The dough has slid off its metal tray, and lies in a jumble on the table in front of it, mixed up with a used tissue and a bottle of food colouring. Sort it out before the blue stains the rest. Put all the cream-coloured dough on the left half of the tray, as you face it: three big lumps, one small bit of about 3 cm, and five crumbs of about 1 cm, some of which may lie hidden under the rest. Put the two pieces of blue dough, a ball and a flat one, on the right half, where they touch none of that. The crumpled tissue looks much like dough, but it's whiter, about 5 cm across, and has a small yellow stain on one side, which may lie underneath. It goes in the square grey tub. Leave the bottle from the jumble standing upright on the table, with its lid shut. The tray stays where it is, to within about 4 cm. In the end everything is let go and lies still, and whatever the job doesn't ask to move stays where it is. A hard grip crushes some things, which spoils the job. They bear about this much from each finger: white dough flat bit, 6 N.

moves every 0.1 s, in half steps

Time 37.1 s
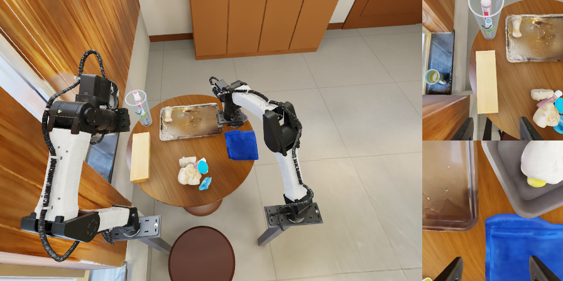C558 R510710394497600505599503514063 L420645357495584554600500509043

R449462442505506516500
R448464438505508516500
R447470423502508515500
R451468436503506516500
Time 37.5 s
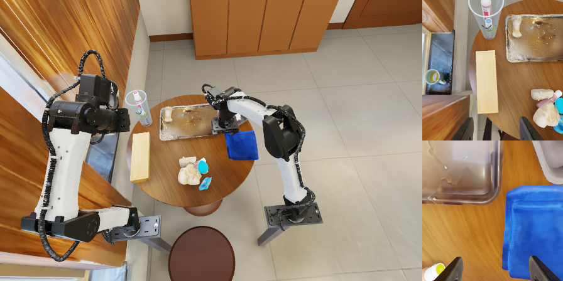C558 R504709384496600504599503512063 L420645357495584554600500509043

R451470436503508516500
R451470434501508517500
R447472421499508516500
R451472434501506517500
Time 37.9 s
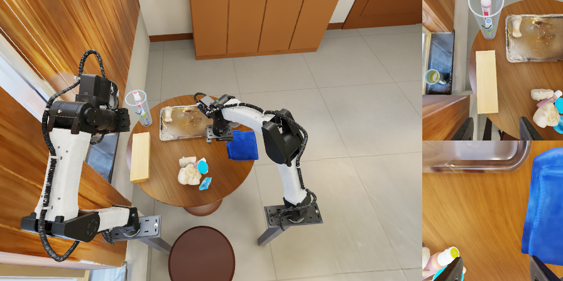C558 R498709374495600503599504511063 L420645357495584554600500509043

R452472433499508516500
R453472431499510516500
R451472422497510516500
R457472430499508516500
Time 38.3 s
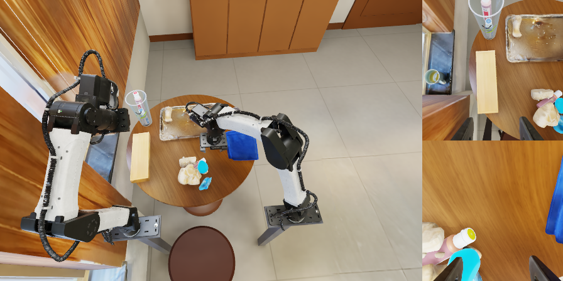C558 R492709364494600502599506509063 L420645357495584554600500509043

R462476440499508516500
R469480453499508516500
R469484457500506515500
R471482459500504515500
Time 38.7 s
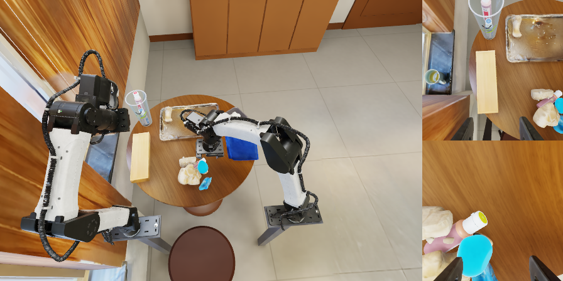C558 R488710357493600501600507506063 L420645357495584554600500509043

R473480464500504515500
R479480468500504515500
R480480471500504515500
R480478471500502515500
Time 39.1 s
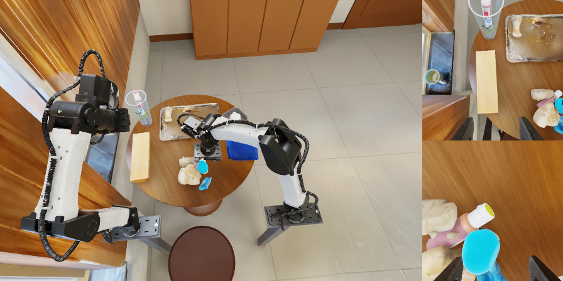C558 R486711354492600501600508505063 L420645357495584554600500509043

R479478473500502515500
R479476473500500515500
R484476478500500515500
R487476481498500512500
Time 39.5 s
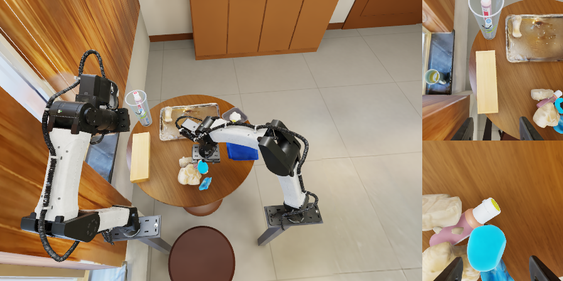C558 R485711352492600501600508504063 L420645357495584554600500509043

R490476484498500512500
R490476484500500513500
R490476484500500513500
R490476484500500513500
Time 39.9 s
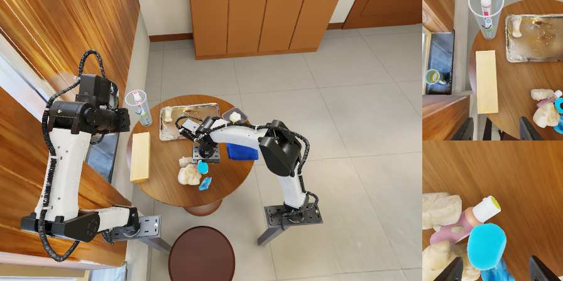C558 R485710352491600501599509504063 L420645357495584554600500509043

R491476489499500510500
R494484494500500508500
R497496497
hold
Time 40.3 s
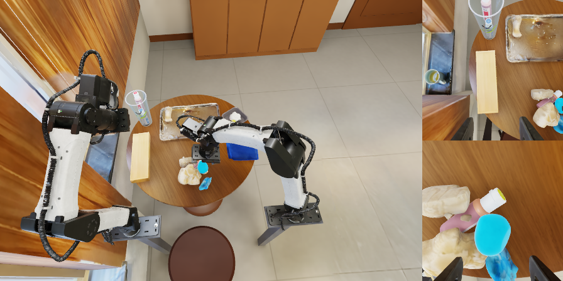C558 R484708350487599501599513504063 L420645357495584554600500509043

hold
hold
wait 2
R500508500500500500493
R497512501500502500493
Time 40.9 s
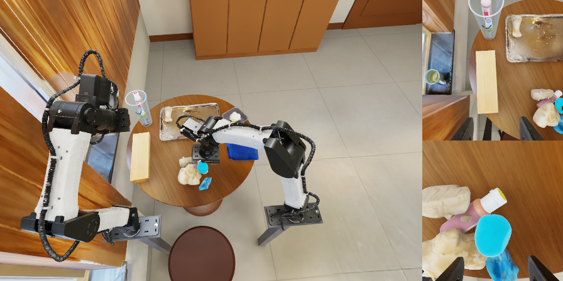C558 R484708350486599501599514504059 L420645357495584554600500509043

R497518501
R495518503500504500500
R496522501
R493524502499504497500
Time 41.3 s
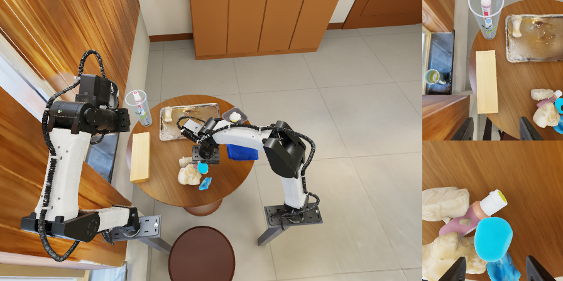C558 R483709350485599501599515502057 L420645357495584554600500509043

R493528502
R493532502499504497500
R496538501497506497500
R498544499495506494500
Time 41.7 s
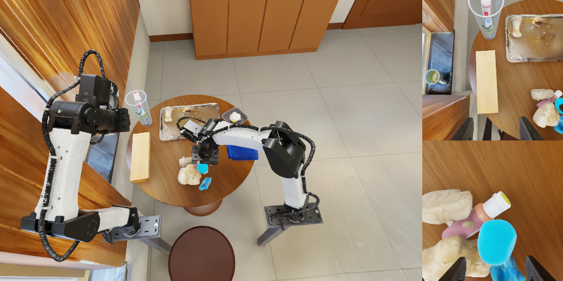C558 R482710351484599502599516500057 L420645357495584554600500509043

R498546499495506494500
R496548501495504494500
R498550499496504492500
R498546499496502492500
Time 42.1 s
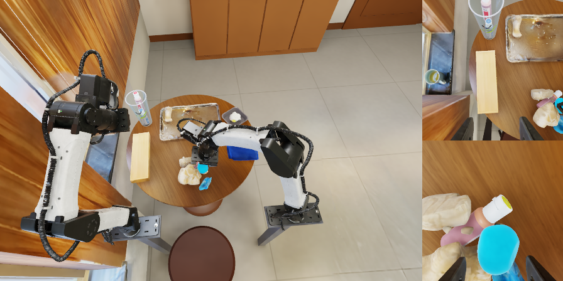C558 R482713351483599502599517498057 L420645357495584554600500509043

R501540498496502492500
R501534498496502492500
R503532499496500492500
R503532497496500492500
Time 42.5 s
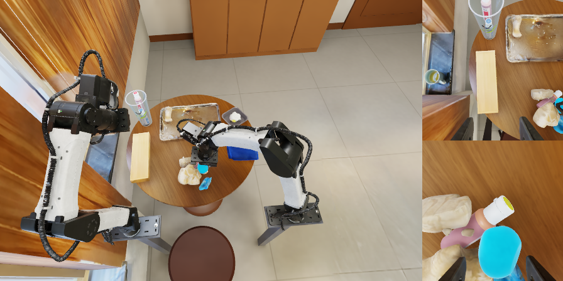C558 R481714351483599502599517497057 L420645357495584554600500509043

R503532499496500492500
R503528499496500492500
R503516499
R500506500
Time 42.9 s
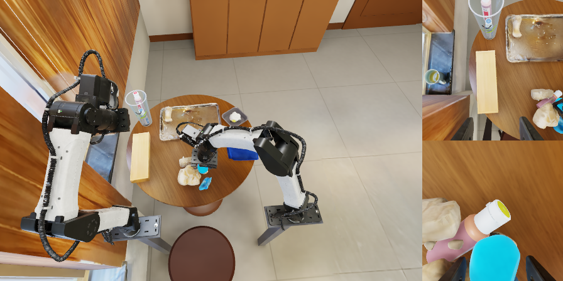C558 R482718351487599500599513497057 L420645357495584554600500509043

hold
R497496501
R497496501
R497496501
R497496501
R497496501
R497496501
R497496501
R497496501
R497496501
R497496501
R497496501
R497496501
hold
R500498500500500500495
R500498500500500500495
R500500500500500500494
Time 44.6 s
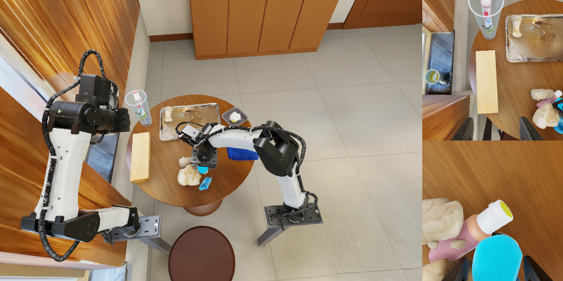C558 R481717351486599500599514497052 L420645357495584554600500509043

R500500500500500500494
R500500500500500500494
R500500500500500500494
R500500500500500500494
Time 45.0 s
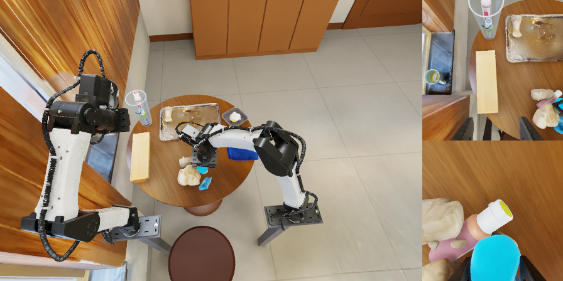C558 R481717351486599500599514497044 L420645357495584554600500509043

R500500500500500500494
R500500500500500500494
R500500500500500500494
R500500500500500500494
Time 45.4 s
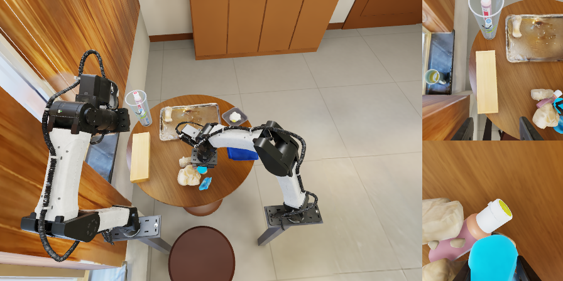C558 R481717351486599500599514497038 L420645357495584554600500509043

R500500500500500500494
R500500500500500500494
R500500500500500500494
R500500500500500500494
